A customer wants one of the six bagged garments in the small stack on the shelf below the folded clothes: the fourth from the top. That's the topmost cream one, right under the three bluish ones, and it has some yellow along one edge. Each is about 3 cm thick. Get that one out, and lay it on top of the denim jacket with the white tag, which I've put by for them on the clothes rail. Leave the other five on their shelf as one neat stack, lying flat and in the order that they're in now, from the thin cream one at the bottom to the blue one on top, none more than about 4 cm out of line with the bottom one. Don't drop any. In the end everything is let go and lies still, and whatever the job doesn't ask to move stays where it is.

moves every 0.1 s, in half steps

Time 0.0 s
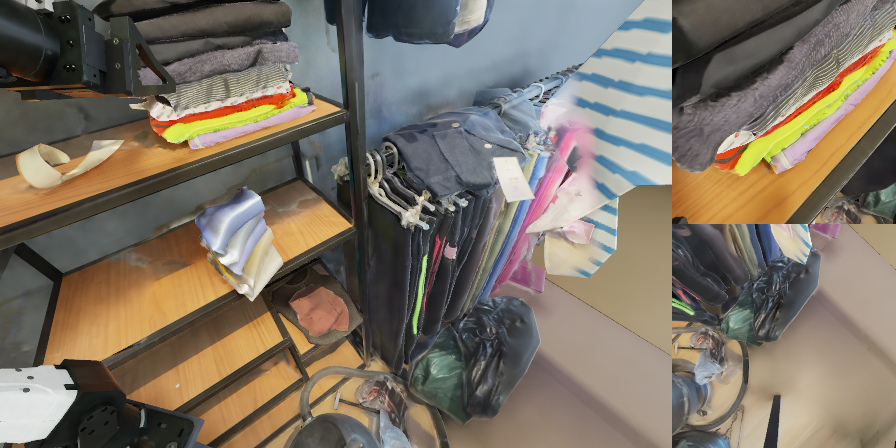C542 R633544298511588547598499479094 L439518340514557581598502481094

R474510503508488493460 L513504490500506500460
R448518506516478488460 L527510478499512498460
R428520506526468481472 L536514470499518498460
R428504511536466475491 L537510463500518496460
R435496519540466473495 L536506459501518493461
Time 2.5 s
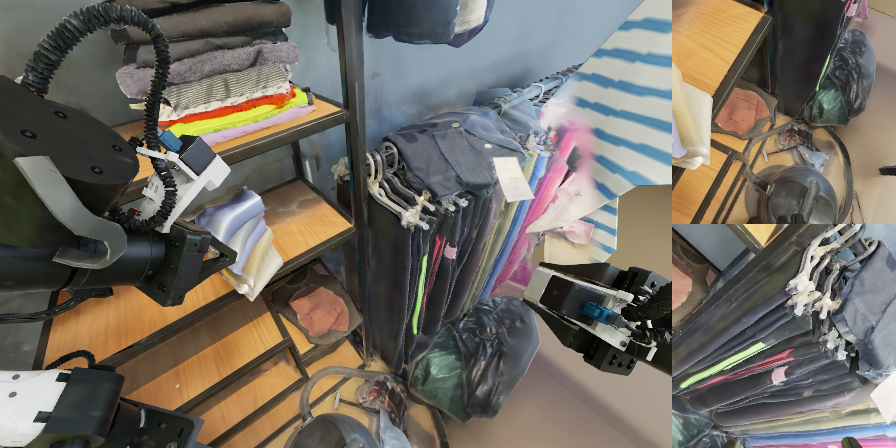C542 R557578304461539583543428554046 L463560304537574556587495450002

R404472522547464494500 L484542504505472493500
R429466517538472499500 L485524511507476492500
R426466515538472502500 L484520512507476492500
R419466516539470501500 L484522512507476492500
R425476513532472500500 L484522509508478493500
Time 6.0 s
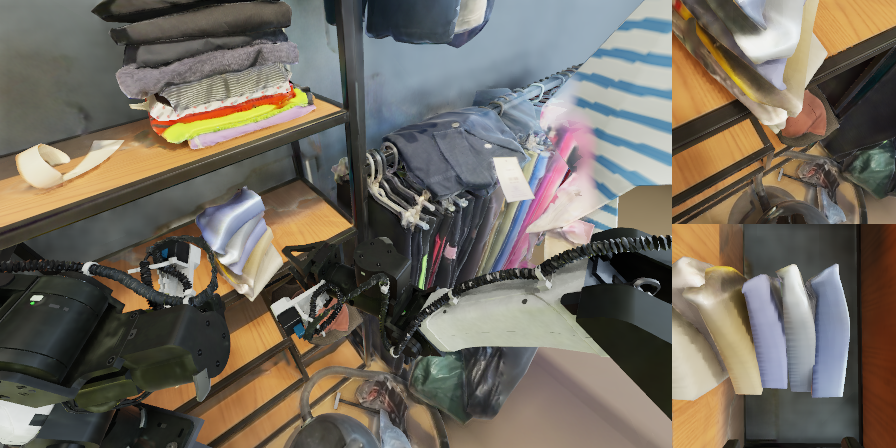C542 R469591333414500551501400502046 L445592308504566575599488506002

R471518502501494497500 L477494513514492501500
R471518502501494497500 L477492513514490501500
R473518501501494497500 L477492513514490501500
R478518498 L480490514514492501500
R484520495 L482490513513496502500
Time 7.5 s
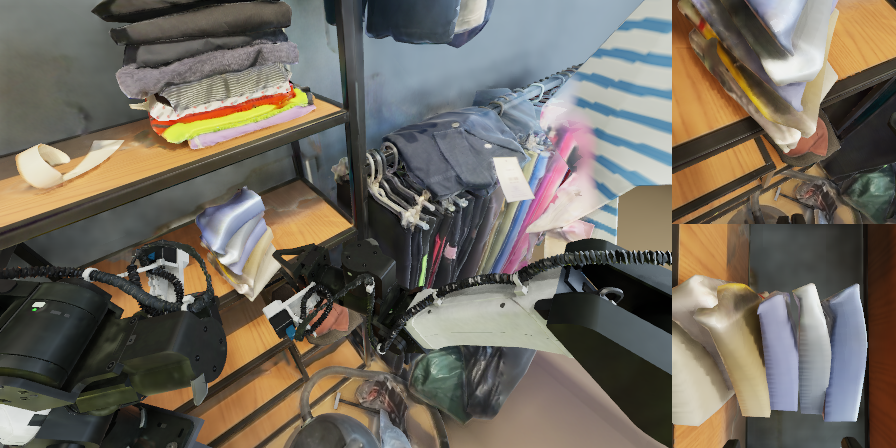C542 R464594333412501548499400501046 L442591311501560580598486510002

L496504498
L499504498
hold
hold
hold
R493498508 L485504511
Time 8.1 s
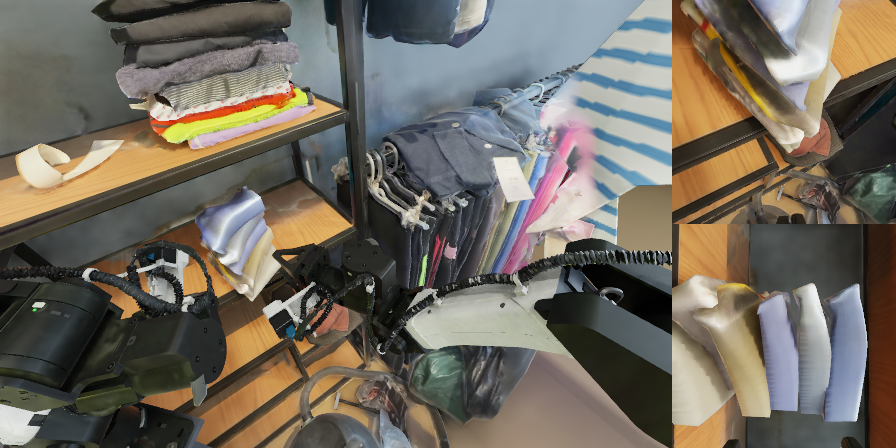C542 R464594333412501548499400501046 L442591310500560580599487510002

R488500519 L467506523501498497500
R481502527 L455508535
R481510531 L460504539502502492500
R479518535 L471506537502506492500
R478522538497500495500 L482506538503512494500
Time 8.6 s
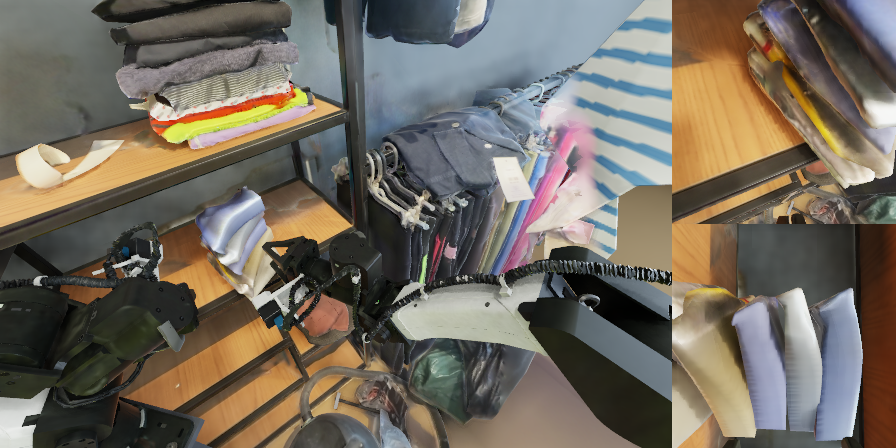C542 R459592337412498547502400499046 L427594317493558581597486519002

R479522540497500495500 L493500541507514492500
R480524541494500494500 L500498544508518491500
R482524538494500494500 L506490547513520486500
R482524533494502494500 L509482552518522483500
R483526528493502492500 L516476557523524480500
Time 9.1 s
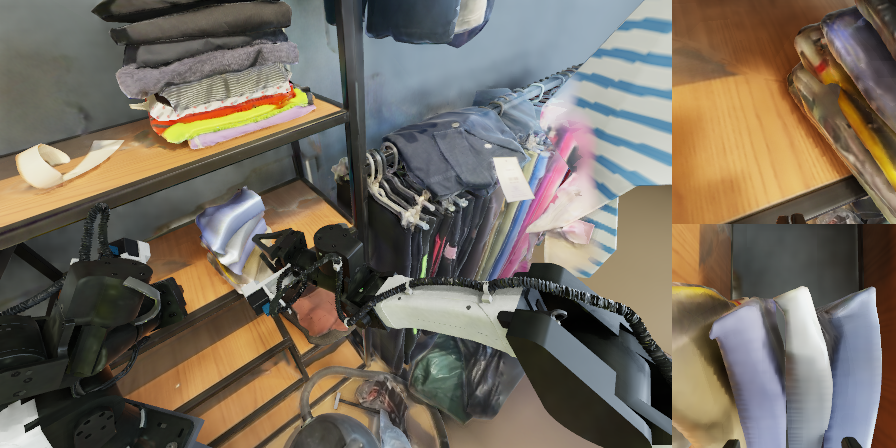C542 R453592343411497546502400498046 L417599323489557581596484524002

R484528525493502492500 L519470563528528480500
R488528520493502492500 L522462568531532478500
R491528517493502492500 L522452572536534478500
R496526514494502494500 L526444579539538480500
R500524509494502494500 L528444583539542483500
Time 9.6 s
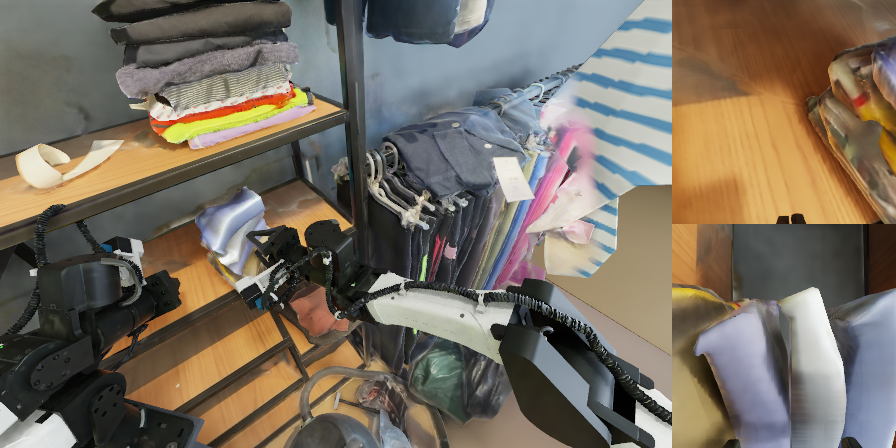C542 R449593345411498546502400498046 L410603330493556582594475525002

R504524507494502494500 L529440584538546486500
R504524507494502494500 L529430584543548487500
R504524507494502494500 L533418575546544492500
R504522507495502496500 L531412572549542497500
R506522506495502496500 L526412566547538498500
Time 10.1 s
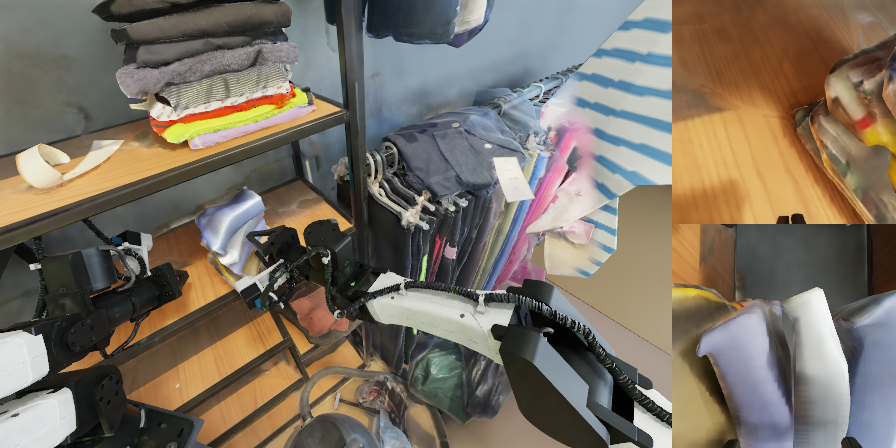C542 R449593345411499546501400499046 L410606338508556583593467513002

R505520504 L518414564546534499500
R505520504 L513420559542530501500
R505520504 L517414555543528503500
R505518504 L515410556543526503500
R504518502 L509406557543524503500
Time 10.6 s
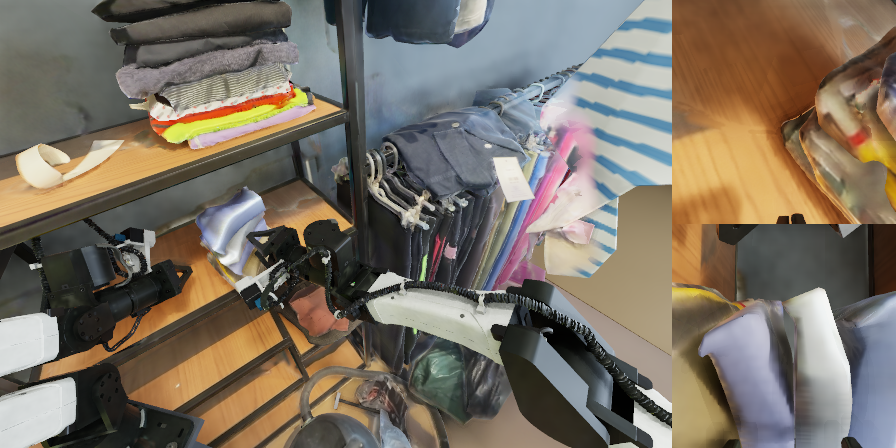C542 R449593345411499546501400499046 L410607341516553583593463506002

R504518502 L505414557540524505500
R504518502 L505416557540524505500
R504516502 L508418551538522506500
R503516501 L509418545538520506500
R501514502 L509418541538518506500
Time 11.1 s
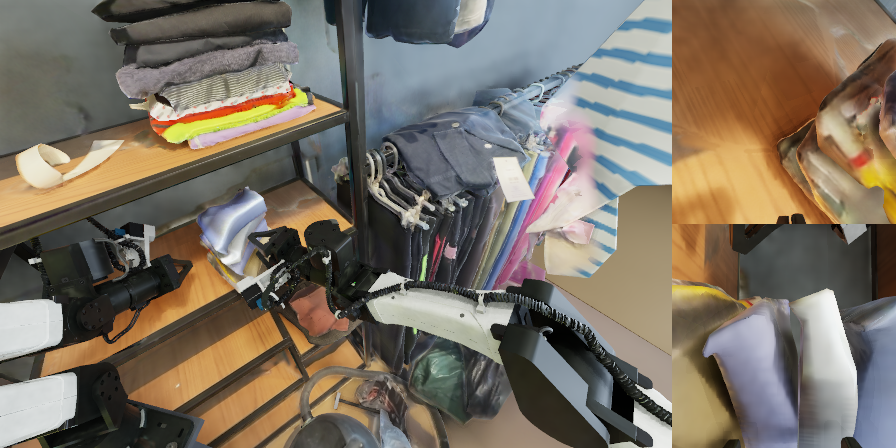C542 R450594346411500546500400500046 L410606344520551584593462501002

R500510500 L508422539535516505500
R500510500 L507426537533516506500
R500510500 L508428535531516506500
R500510500 L508434530529514507500
R500510500 L507452521523510503500
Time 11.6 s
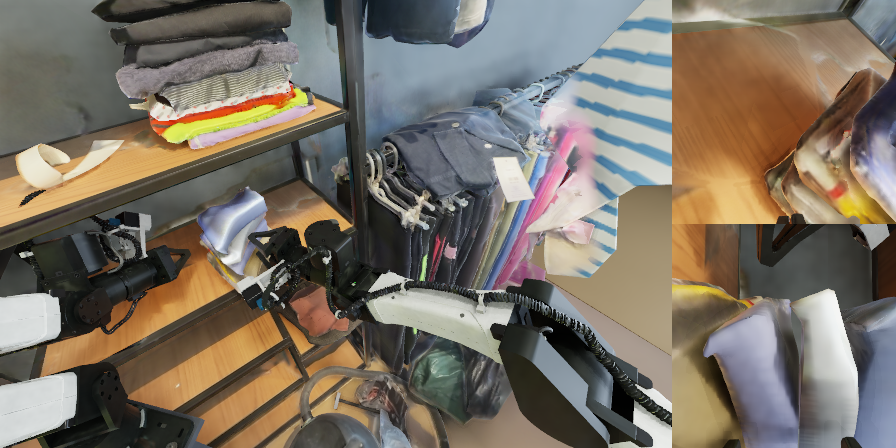C542 R450594346411500546500400500046 L410600348523544587593464494002

R500510500 L507468512515506503500
R500508500 L504480507510504501500
R500508500 L500488504507502501500
R500508500 L499492503
R500508500
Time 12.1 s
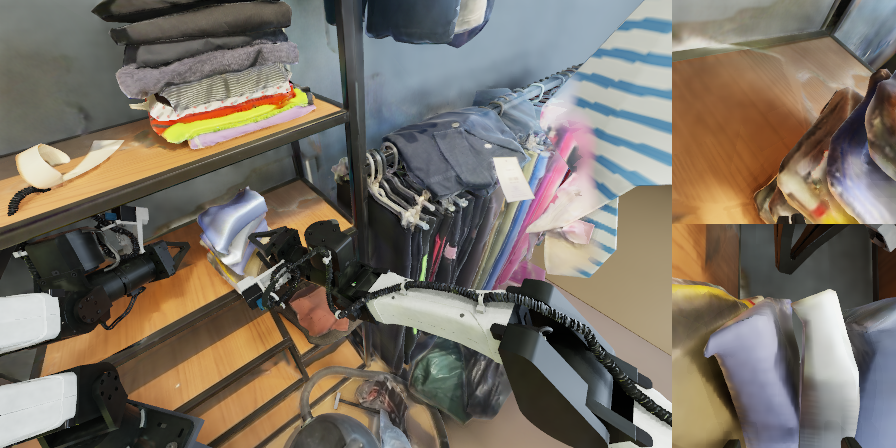C542 R450594346411500546500400500046 L411596349525538589593465488002

R500508500
R500508500 L499506498
R500506500 L499506498
R500506500 L499506498
R500506500 L499506498
R499506498 L499506498
R500504500 L499506498
L499506498
L499506498
L499506498
L499504498
L499504498
hold
R502496499
R503488498
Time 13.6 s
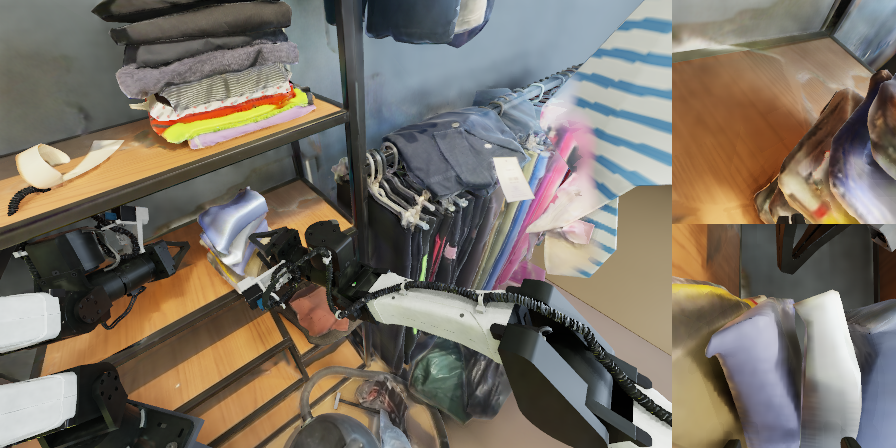C542 R450595346411500546500400500046 L411596349525538589593465488002

R508486502
R510482506
R514480513
R517482518
R517482518
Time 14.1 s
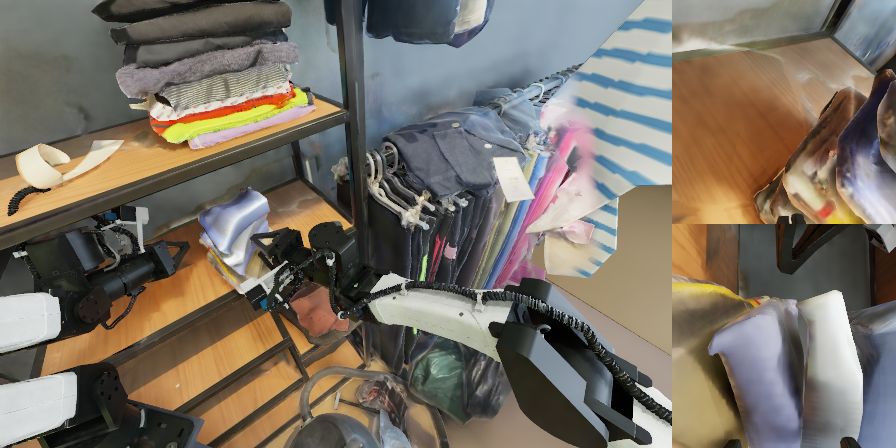C542 R451595346411498545502400499045 L411596349525538589593465488002

R516486521
R518488524
R517490525
R515494526
R514498529499506498500
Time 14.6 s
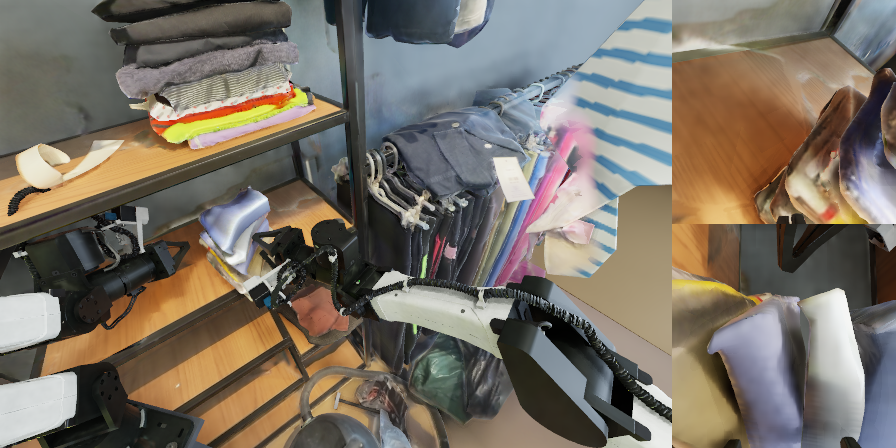C542 R451595347410499544501400500045 L411596349525538589593465488002

R515498526499506498500
R514498524499506498500
R514498520498506497500
R512498521498506497500
R511498519498506497500
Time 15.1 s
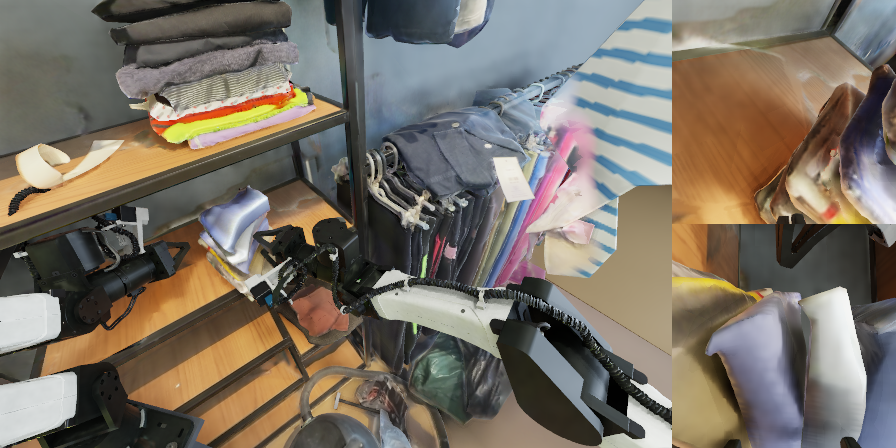C542 R451595348410499543501400500045 L411596349525538589593465489002

R511496519499506498500
R512498516499506498500
R510496513
R506496510
R504496507
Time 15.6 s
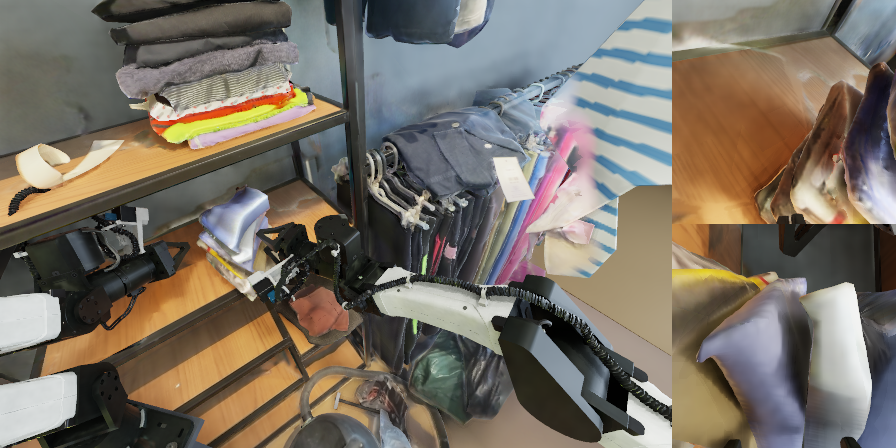C542 R453595349410500544500400500045 L411596349525538589593465489002

R502496503
R502494503
R501494502
R501494502
R500494500
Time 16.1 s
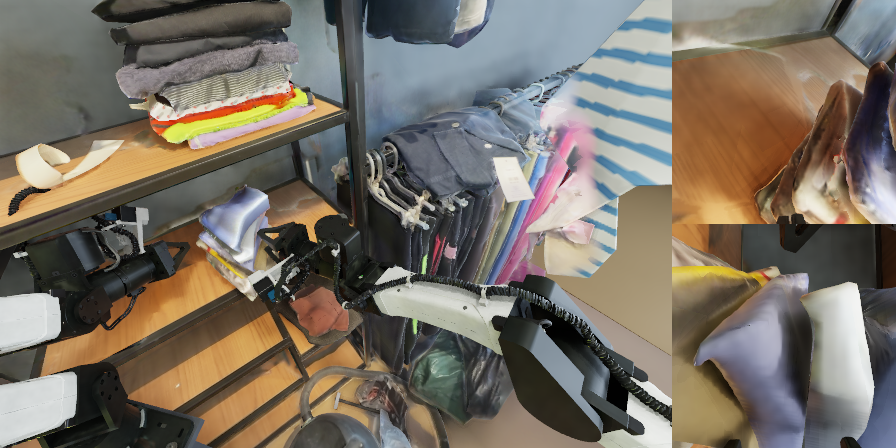C542 R453595350411500545500400501045 L411596349525538589593465489002

R500494500
R500494500
R495494496
R492494491
R489494485
R485494481
R482494476
R478494469
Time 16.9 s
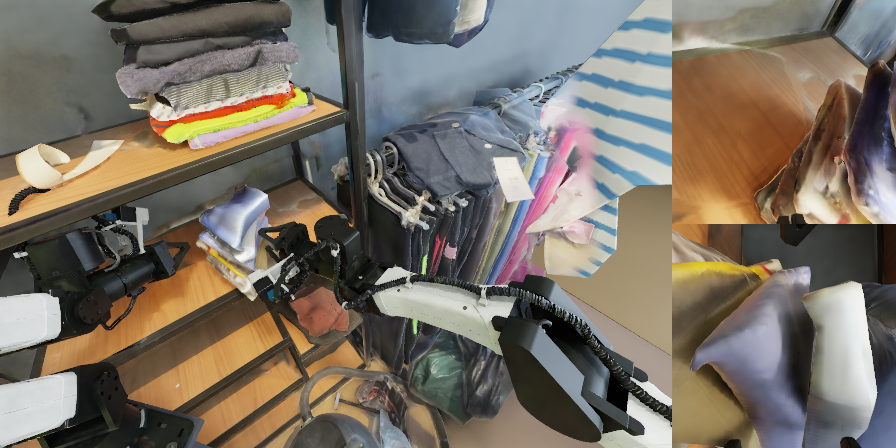C542 R453596351412500547500400501045 L411596349525538589593465489002

R473494465
R472494463
R470494459
R468494456
R470490455502492499500
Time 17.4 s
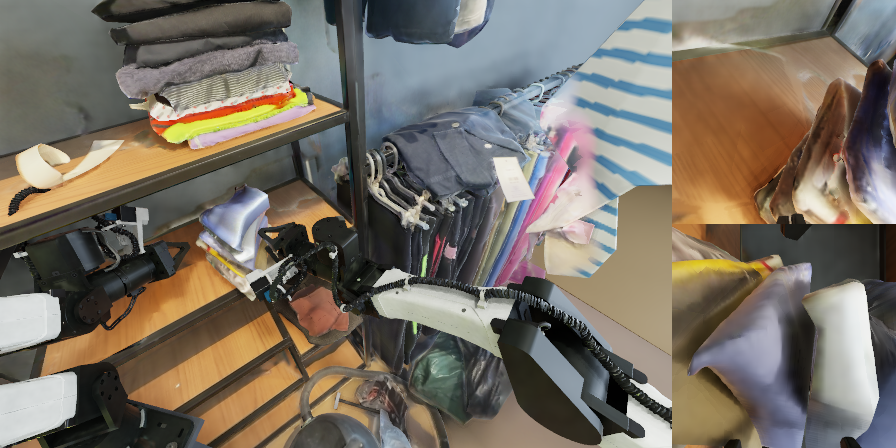C542 R453596351413500550500400501045 L411596349525538589593465489002

R472484454502492499500
R472480454502490499500
R472474454502488499500
R472468454503488501500
R473464453503488501500
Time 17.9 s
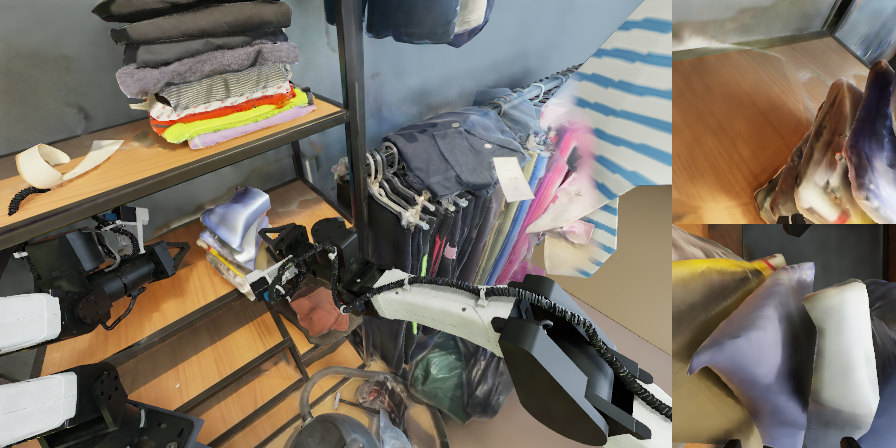C542 R453596351414501551499400501045 L411596349525538589593465489002

R471464452503488501500
R469464453504488502500
R470462455505486504500
R470464455505486504500
R469464453505486504500
R469464453505486504500
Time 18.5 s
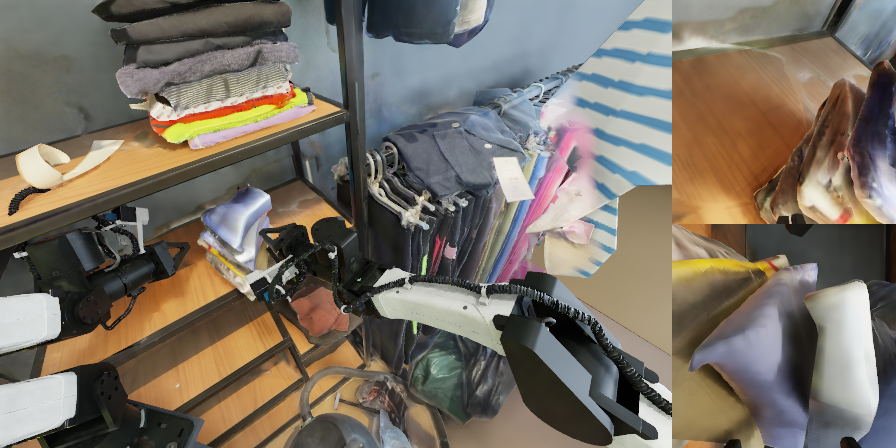C542 R454596350414502551498400502045 L411596349525538589593465489002

R470464455505488504500
R468464456505488504500
R471464461505488504500
R474466466505488504500
R482468476503490505500
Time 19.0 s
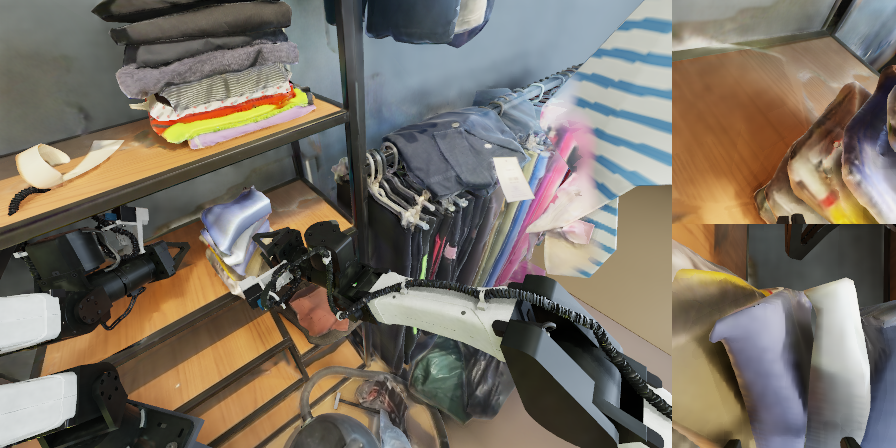C542 R451596346413503549497400502045 L411596349525538589593465489002

R490468487503492505500
R499472498503496505500
R504474507503498505500
R506474510503502505500
R506474510503502505500
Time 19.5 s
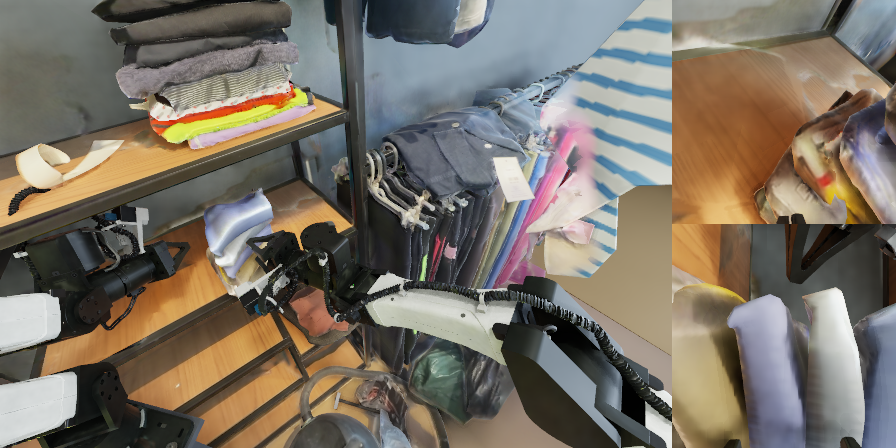C542 R449595344411504546497400502045 L411596349525538589593465489002

R507474512503504505500
R507476512503504505500
R507476512503504505500
R507476512503504505500
R506478510503504505500
R504478507503502505500
R504480507503502505500
R503480505503502505500
R503482505503502505500
R503482505503502505500
R503484505503502505500
R509486500 L500498500
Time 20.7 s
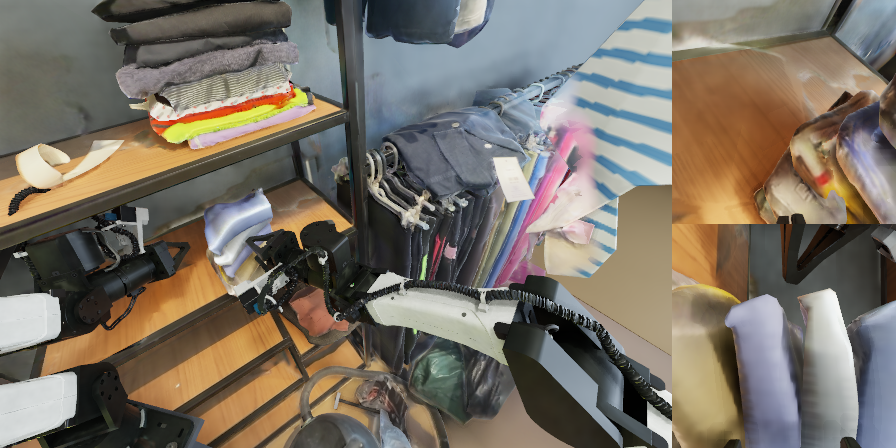C542 R449595343411504546497400502045 L411596349525538589593465489002

R517488493 L500496500
R526492492 L500494500
R529496495505500504500 L500492500
R526500509506500506500 L500488500
R522506519506500506500 L498486501
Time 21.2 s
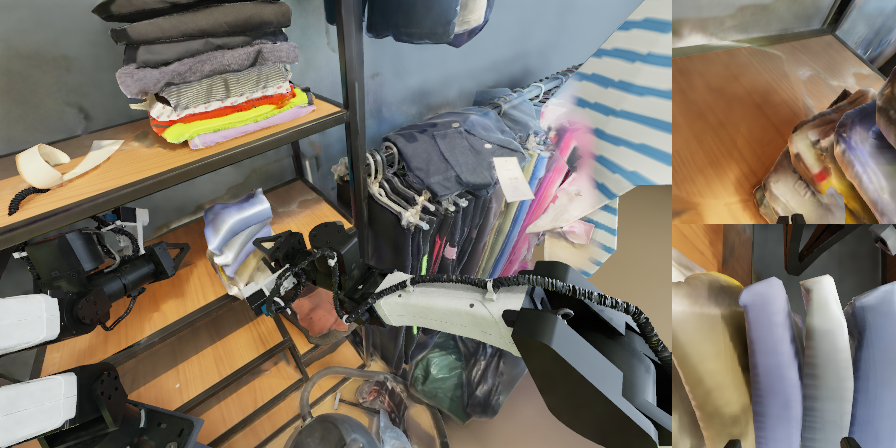C542 R453594343412504547497400503045 L411596349525539589593465489002

R517510525506500506500 L499488503
R513520523 L500488504
R506522515 L500488504
R501532511 L500488504
R500546509 L498486505
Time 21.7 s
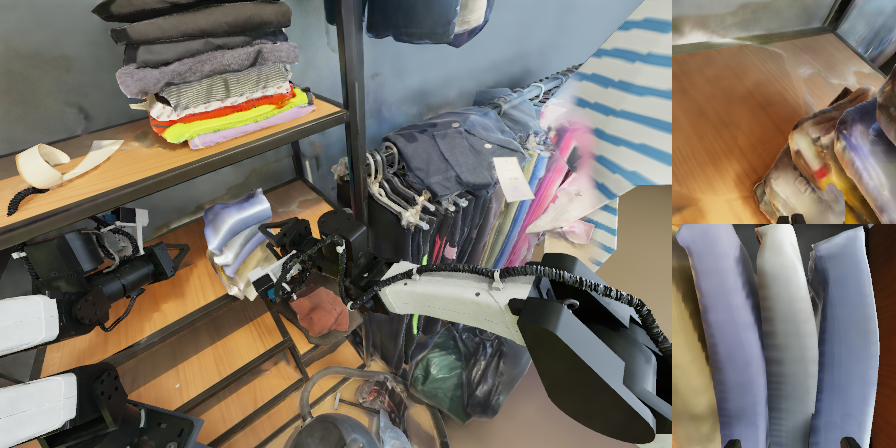C542 R456589348412499547501400500045 L411597348525540588593465490002

R500558512 L499486507
R501572511 L499488507
R502590512493498492500 L499488507
R502602512492498491500 L500490504
R501602511492498491500 L499494503
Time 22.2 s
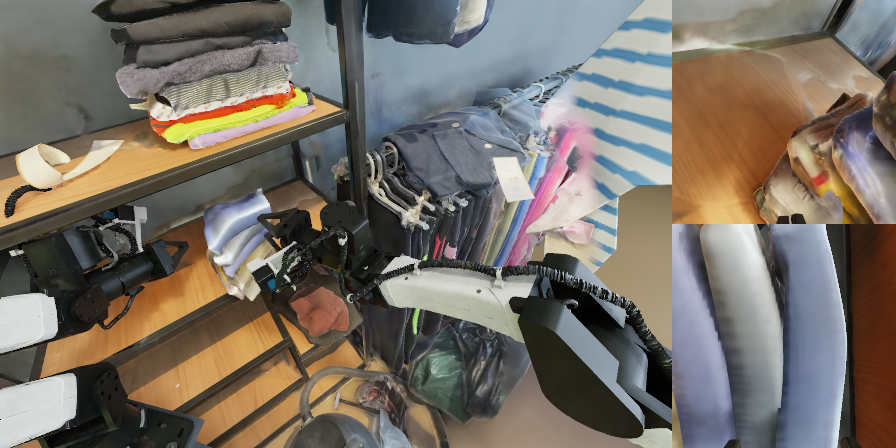C542 R456586350412495547504400497045 L410595349525539589593465489002

R501600506491498489500
R499598503491498489500
R498596501491498489500
R497596499491498489500
R499598498490498487500
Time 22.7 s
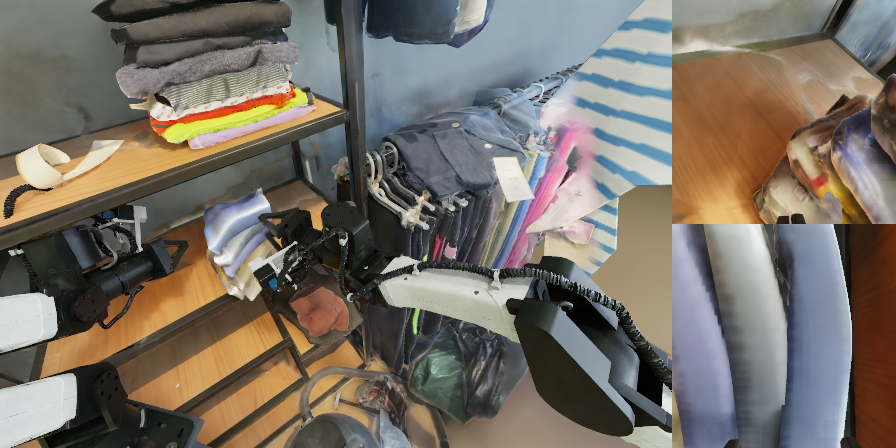C542 R456587351412495547504400497045 L410595349525538589593465489002

R500596500490498487500
R502572499492500491500
R503542501494500494500
R501508502
R501492502
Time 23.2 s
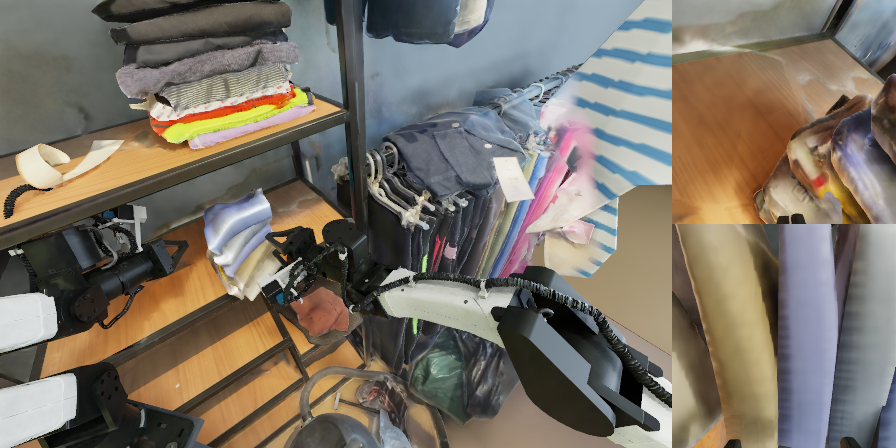C542 R456599350411502546499400501045 L410595349525538589593465489002

R500492500
R500492500
R500492500
R500492500
R500492500
R500492500
R500492500
R500492500
R500492500
R500492500
R500492500
R500492500
R500494500
R500492500
R500492500
R497492499502500503500 L505502504500504500500
R496492498501500506500 L506502510500508500500
R494492497502500508500 L508504514498512501500
R491492496501500511500 L510502517501514502500
R490490494503500514500 L514498517505516504500
R489496493503500514500 L518498515505518504500
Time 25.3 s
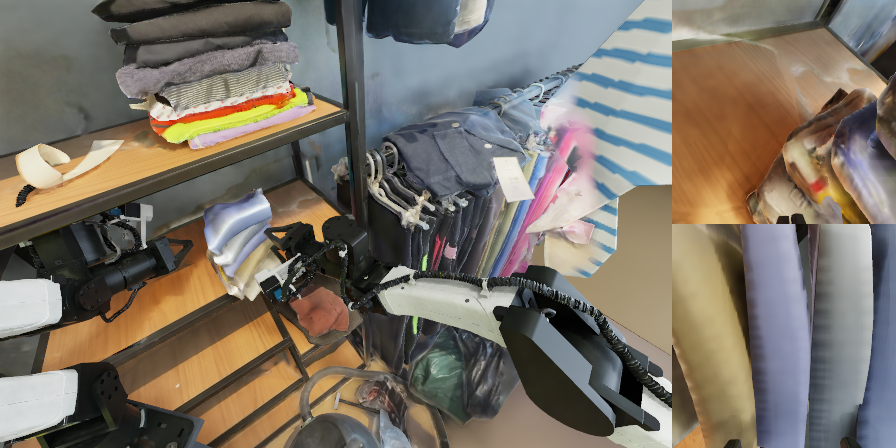C542 R456595351412498547503400501045 L412597351531542586591462486002

R491514492501500511500 L513492511508514507500
R491528492500500509500 L515488510510514506500
R491534492499500510500 L518490508510514506500
R490532490499500507500 L520492507510512506500
R491528489 L520490507510512506500
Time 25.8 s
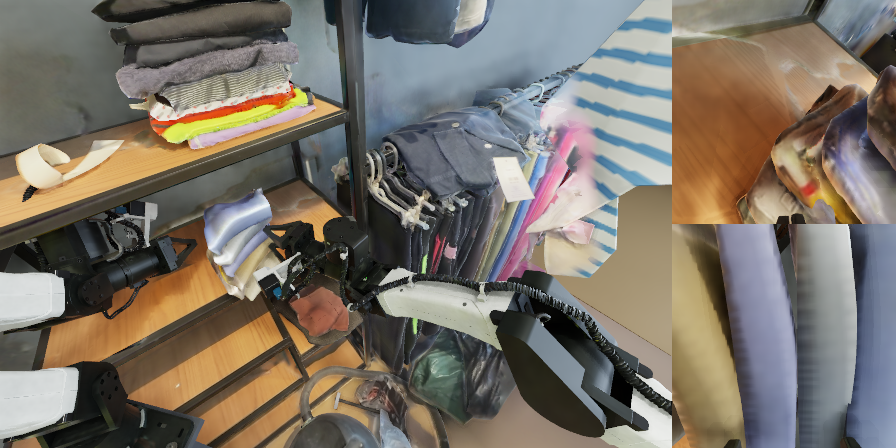C542 R456595351412495546507400501045 L413597352535541584590462481002

R491522489 L517490506508510507500
R491522489 L514492504507508505500
R491522489 L509494504507506505500
R491522489 L509494504507506505500
R494522490 L509494504507506505500
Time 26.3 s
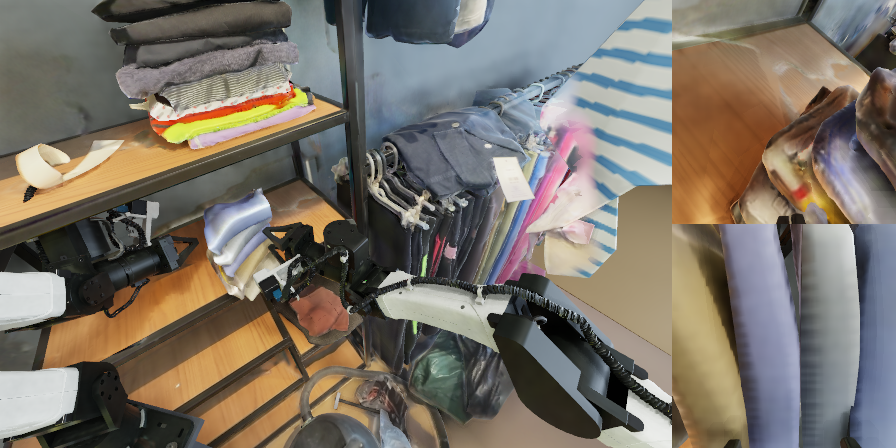C542 R455596350411493546508400501045 L414596352536540584590462479002

R495518491 L509496504506506506500
R499508498 L506496503505504504500
L504496502
R504500507
R504500507
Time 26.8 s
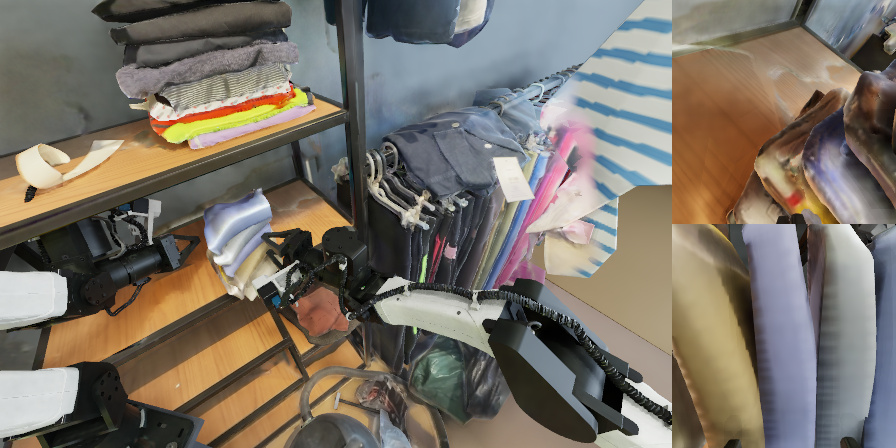C542 R454597349411492545509400501045 L415596353537539584590465476002

R503502505
R503500505
R502502503
hold
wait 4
L510502497500502500500
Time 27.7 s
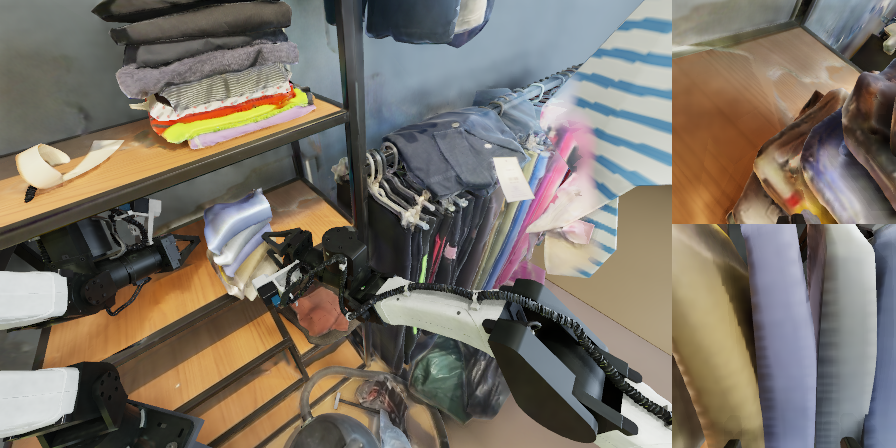C542 R454597349412492546509400500045 L416596353538539584590465476002

L519502496500506500500
L525502495500508500500
L525502495500508500500
L525502495500508500500
L520502495500508500500
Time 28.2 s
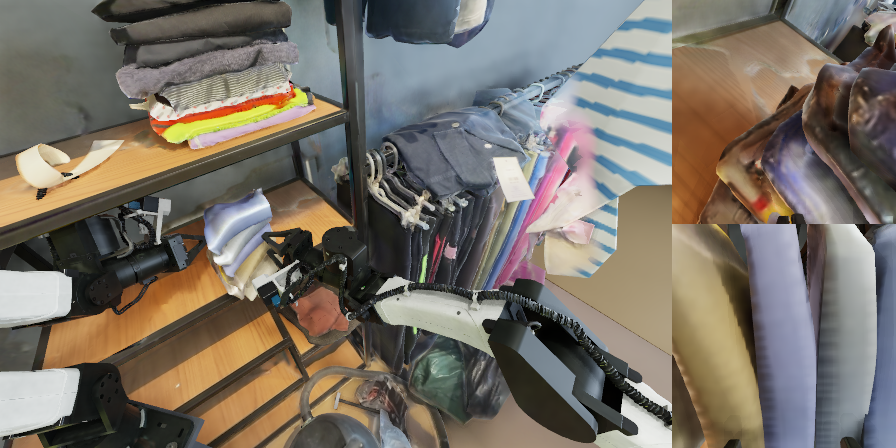C542 R454597349412492546509400500045 L421596353543539582589465470002

L512502498
L511502496
L516502496500506500500
L513502495
L511502496
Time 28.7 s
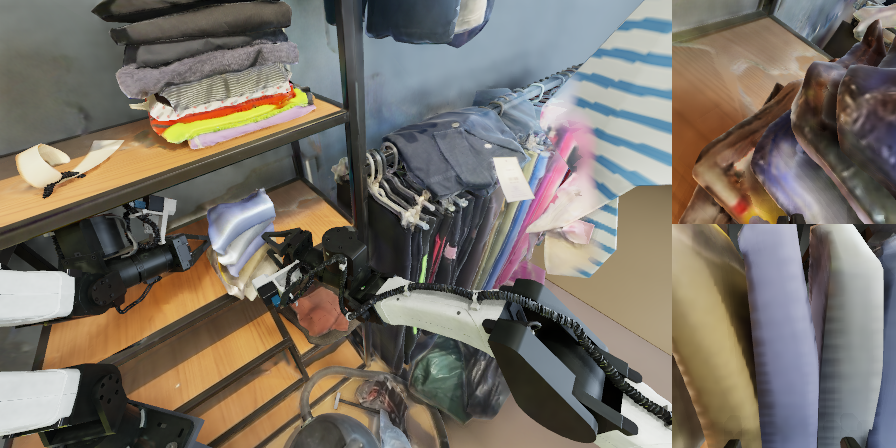C542 R454597349412492546509400500045 L423596352546539580588465467002

L513502495500504500500
L511502496
L503502498
hold
hold
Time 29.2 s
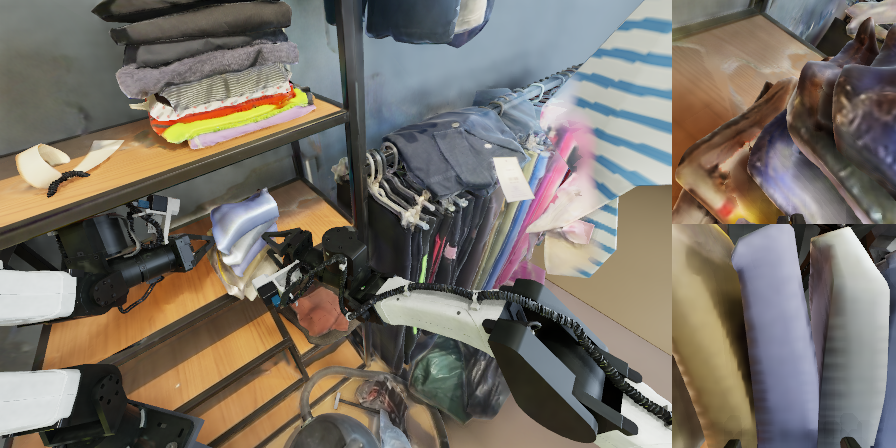C542 R454597349412492546509400500045 L425595352547538579587465465002

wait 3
L499502498
L499504498
L498504497
L498506497
L498506497
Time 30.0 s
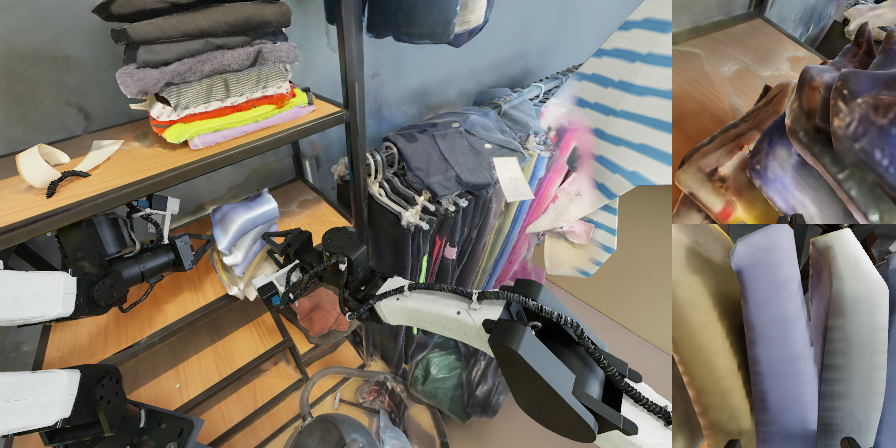C542 R454597349412492546509400500045 L425595352547538580587465465002

L498506497
L498506497
L499504498
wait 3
L502500499498502501500
L508500498
L512500498497504499500
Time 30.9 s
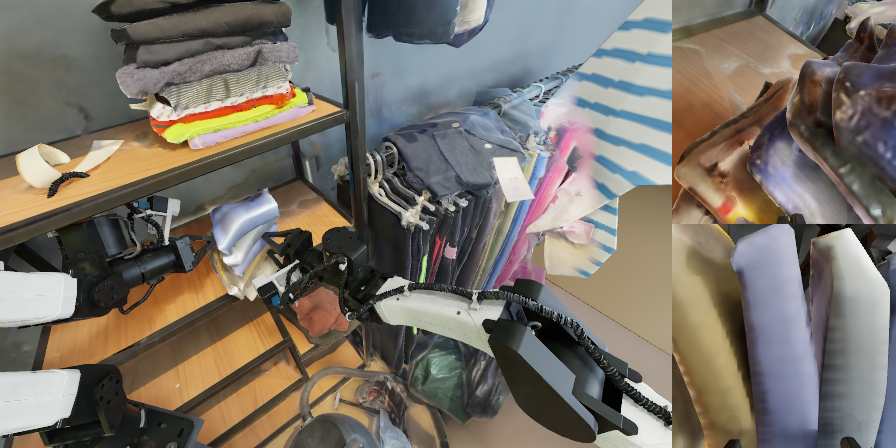C542 R454598349412492546509400501045 L425596352547538579587466465002

L514500497497506499500
L514500497499506498500
L516500496499506498500
L513500495499506498500
L511500496
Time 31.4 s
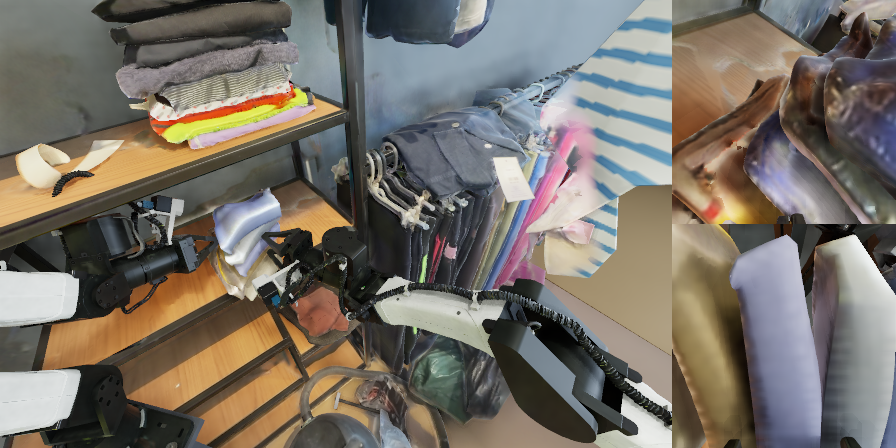C542 R454598349412493546509400501045 L427596352548539579587466464002

L510500497
L510500497
L510500497
L507500496
L507500496
L505500497
L505500497
L505500497
L505500497
L505500497
L503500498
hold
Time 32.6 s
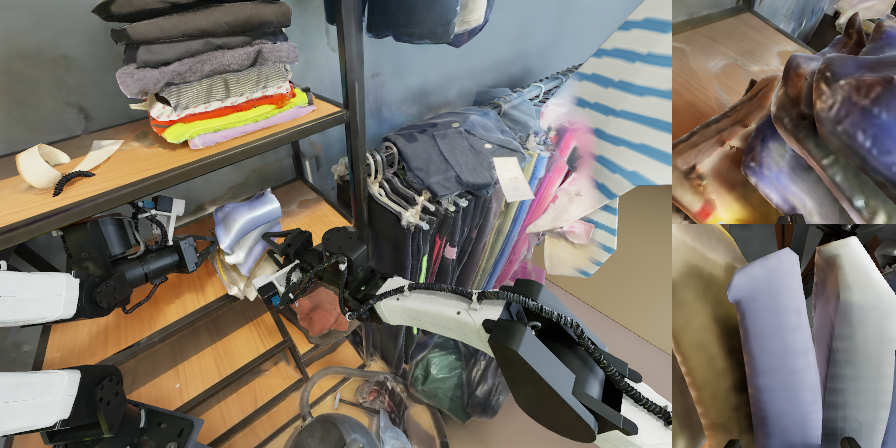C542 R454598349412493546509400501045 L428596351550538578586465462002

hold
hold
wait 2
L502502499
L504500500498502501500
L506500499
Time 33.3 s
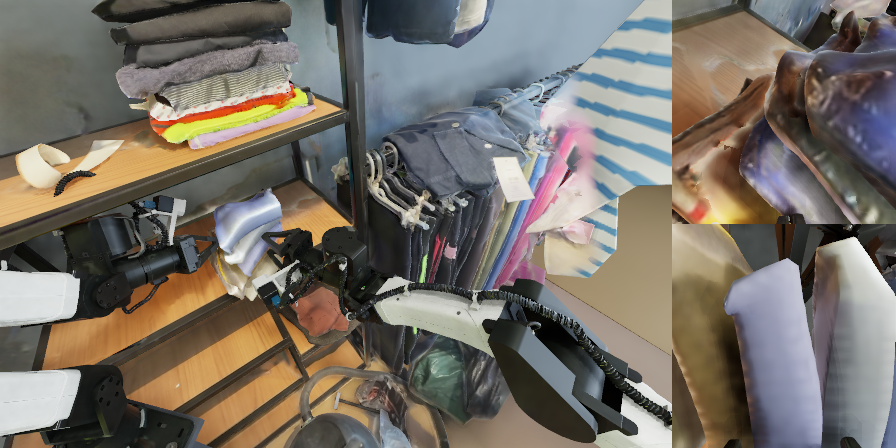C542 R454598349412493546509400501045 L429596351551538577585465461002

L508500498
L506500499
hold
hold
L497500502
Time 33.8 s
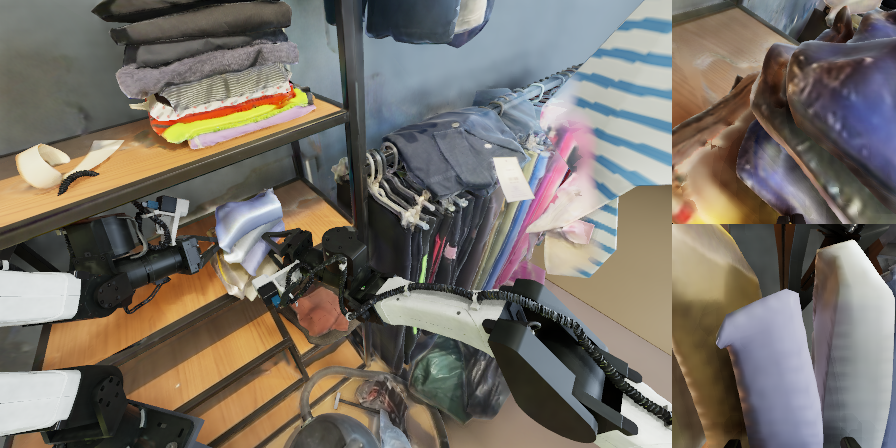C542 R454598349412493546509400501045 L430596350552539576584465460002

L495500503
L495500503
L495498503
L495498503
L495498503
L496496505
L496496505
L496494505
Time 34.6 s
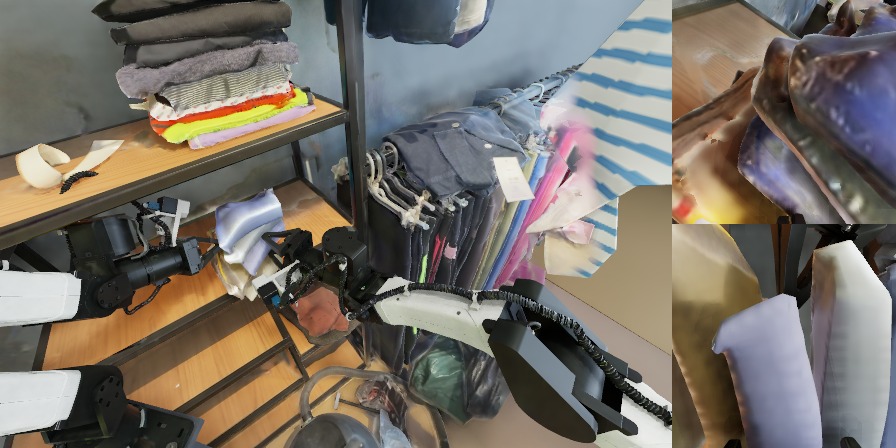C542 R454598349412493546509400501045 L430597350552540576585464461002

L496494505
L498494504
L498494504
L498494504
L499494503
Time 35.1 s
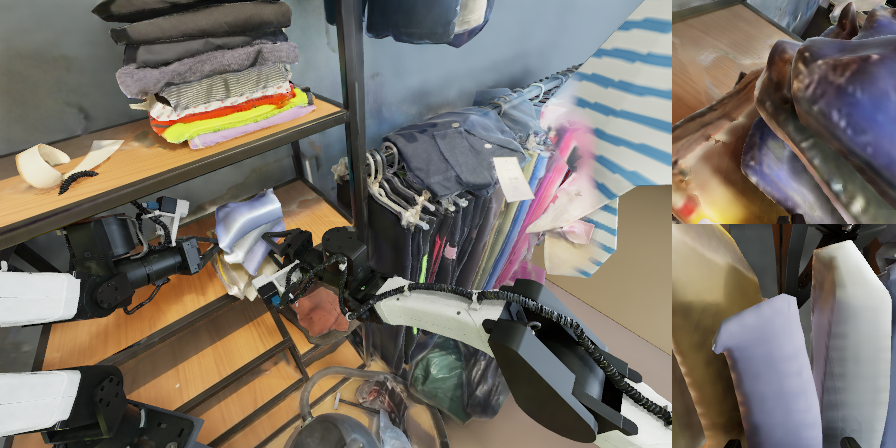C542 R454598349412493546509400501045 L430596350551540576585465461002

L499496503
L499496503
L499496503
L499496503
L499498503
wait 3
R503500498
R507500496
R509502495
R512496493
R509476495
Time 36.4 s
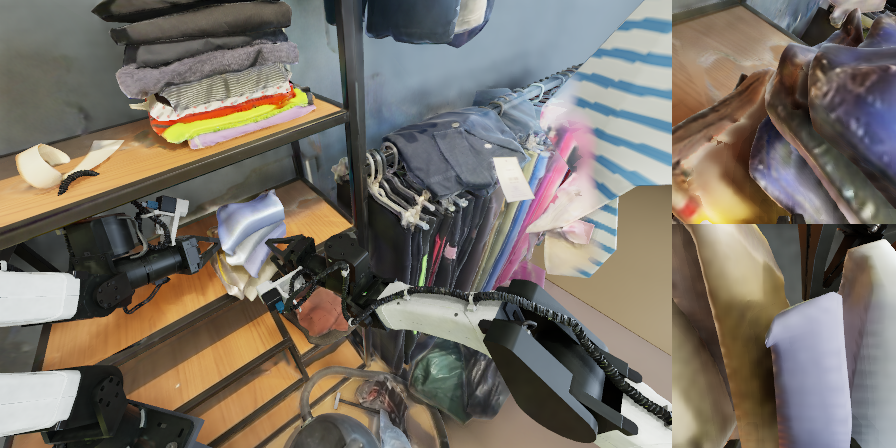C542 R455602349412494546508400501046 L430596350551539576585465461002

R504472495
R502466499
R502466499
R502466499
R502466499
